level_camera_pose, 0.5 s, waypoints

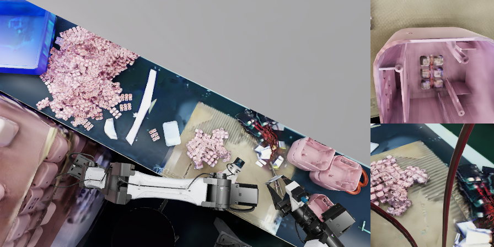R 296 858 -16, -48 40 78, 86 1 52, 53. L 113 887 -38, 13 99 -1, 78 -11 -62, 36. Camera 1014, 0 98 21, 100 0 0
R574715246452540578586501552053 L528722241513599499578489438036

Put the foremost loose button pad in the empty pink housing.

R568715246448540575582501557050 L517717244545589497555470422035
